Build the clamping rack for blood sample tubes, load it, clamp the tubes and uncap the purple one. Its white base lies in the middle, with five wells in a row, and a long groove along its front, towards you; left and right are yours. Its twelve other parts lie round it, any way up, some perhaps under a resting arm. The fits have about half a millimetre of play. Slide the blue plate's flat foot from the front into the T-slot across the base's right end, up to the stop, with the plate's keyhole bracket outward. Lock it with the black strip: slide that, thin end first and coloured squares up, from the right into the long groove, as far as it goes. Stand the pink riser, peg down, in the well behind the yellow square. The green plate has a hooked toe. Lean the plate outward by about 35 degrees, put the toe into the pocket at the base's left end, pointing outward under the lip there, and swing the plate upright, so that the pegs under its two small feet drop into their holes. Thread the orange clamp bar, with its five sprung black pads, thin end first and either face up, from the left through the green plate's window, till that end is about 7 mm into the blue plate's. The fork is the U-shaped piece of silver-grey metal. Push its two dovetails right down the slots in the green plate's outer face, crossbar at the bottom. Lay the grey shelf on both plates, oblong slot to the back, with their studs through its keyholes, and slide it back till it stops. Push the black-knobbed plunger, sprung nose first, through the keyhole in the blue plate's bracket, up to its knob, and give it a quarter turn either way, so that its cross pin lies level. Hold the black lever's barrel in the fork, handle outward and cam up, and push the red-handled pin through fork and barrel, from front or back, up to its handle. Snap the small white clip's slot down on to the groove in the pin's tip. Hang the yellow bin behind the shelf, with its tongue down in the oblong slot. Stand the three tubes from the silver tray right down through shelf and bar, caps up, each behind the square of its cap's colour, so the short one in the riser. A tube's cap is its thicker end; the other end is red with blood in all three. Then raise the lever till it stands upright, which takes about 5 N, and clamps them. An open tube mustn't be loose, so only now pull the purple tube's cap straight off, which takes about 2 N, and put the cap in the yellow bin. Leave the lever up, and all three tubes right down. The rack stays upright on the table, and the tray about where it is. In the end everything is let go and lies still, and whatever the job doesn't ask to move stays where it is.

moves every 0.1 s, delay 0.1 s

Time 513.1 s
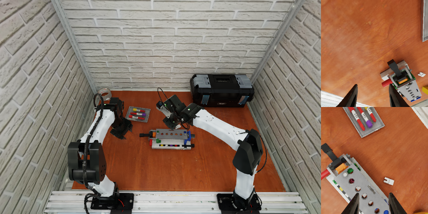C552 R511682373472585545562480576041 L455696354523597508557480580045

R505503495496463498500 L478503491510527511500
R504505495496463497500 L478503493510527511500
R503514496495463497500 L479503494511527511500
R503522494493463496500 L479503496511528511500
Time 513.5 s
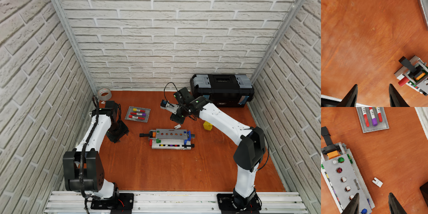C552 R518682379465586537537476590041 L449695350516598512576480562045

R504526493492464496500 L479502496511528511500
R505526493493464496500 L479502497511528511500
R505528493493464497500 L479502497511528511500
R505531493493464497500 L479502497511528511500
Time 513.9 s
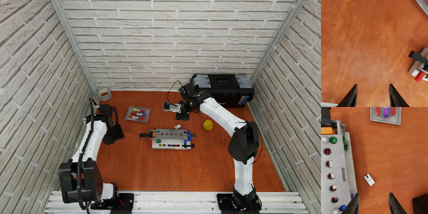C552 R523689384464590525508476597041 L443695347512598518590482540045

R505535492492466498500 L480502498511527511500
R503536490492468498500 L483502499510525510500
R500529486492473500500 L487502501508522508500
R497523485492477501500 L488502502508520507500
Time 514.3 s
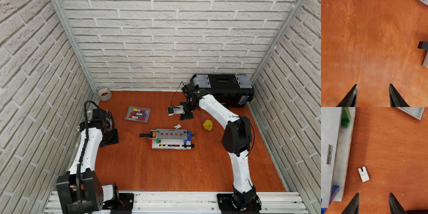C552 R529700389465593514480478596041 L437695344508596525598487517045

R495518484493481502500 L489502502507518506500
R493516485493484503500 L490502502507516506500
R493515484492487503500 L493501503506514505500
R492513484492489503500 L496502504505512503500
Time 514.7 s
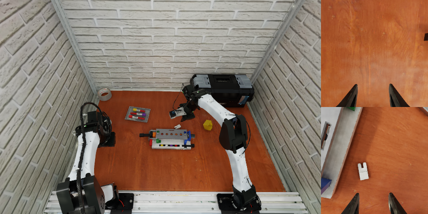C552 R531705390467594509465479591041 L434694343506595529600493503045

R492511483491491503500 L496502504505511502500
R492510483491492503500 L495503504506512502500
R492510483491492504500 L495502503506512502500
R492510482491493504500 L497501504506511502500
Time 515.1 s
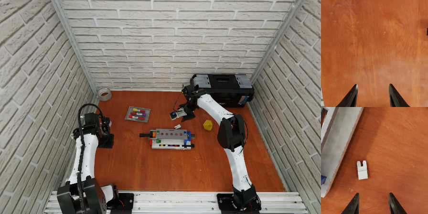C552 R532708392468594507459479589041 L431694342505595532600497494045

R491508481491495504500 L498501505505511502500
R490505481491496504500 L498502505505510501500
R489503480491497504500 L499502505504508500500
R489503480491497504500 L500502505504506500500
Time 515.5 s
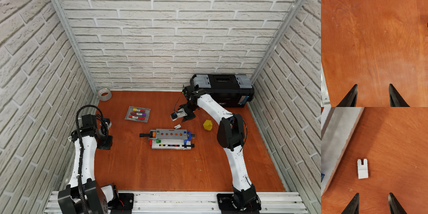C552 R532710392468595506456480588041 L430694341505594534599500486045

R489504480491497504500 L502502506503505499500
R489504480491498504500 L502502506503504499500
R489504481491498505500 L502502506503503498500
R488503481491498505500 L502502506502502498500
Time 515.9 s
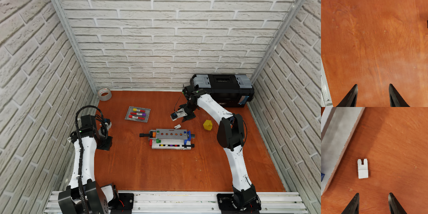C552 R532709392468595506456480587041 L430694341505594535599501483045

R489504481491498505500 L502503506502502498500
R489504481491498504500 L502502506502502498500
R489504480491498504500 L502502506502502498500
R489503481491498504500 L502503506502502498500
R489504481491498504500 L502503506502502498500
R489504481491498504500 L502503506502502498500
R489504480491498504500 L502503506502502498500
R489504480491498504500 L501503506502502498500
R489504480491498504500 L501502505
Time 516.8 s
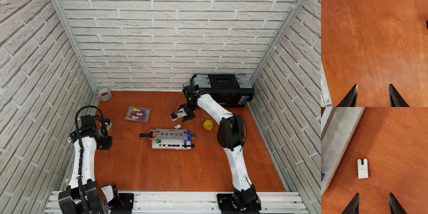C552 R532709392468595506456480587041 L430694341506593535598500483045

R489504480491498504500 L501502504
R489504480491498504500 L501503503
R491504483492498504500 L501503503
R493504486493499503500 L500503503
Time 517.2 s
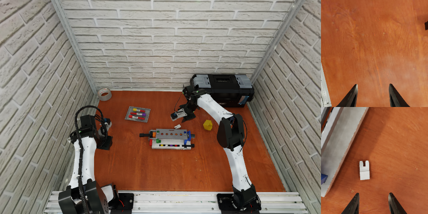C552 R532709390466594503456481588041 L430694342507593536598500482045

R494505489495499502500 L500503502
R495505491496499501500 L501503502
R496505492497499501500 L500503502
R496505493497499501500 L500503502
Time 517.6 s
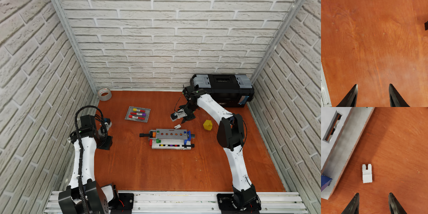C552 R531709389465594501456483588041 L430694342507593537598500482045

R496505493497499500500 L500503502
R496503494 L500503502
R496503494 L500503502
R495502495 L500503502
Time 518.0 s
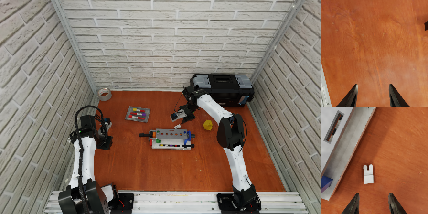C552 R531710389465594500455484588041 L430694342507593536598500482045

R494502495 L501502501
R494502495
R494501496
R494500496
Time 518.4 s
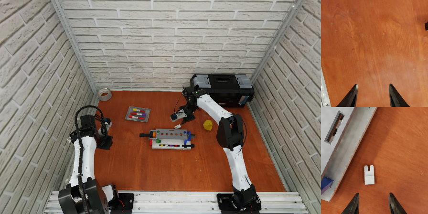C552 R531710388465594499455484588041 L430694343508593536598499482045

R495500497
R495500497
R495500497
R495500497
R495499497
R495499497
R495499497
R495499497
R495499497
R495499497
R495499497
R495499497
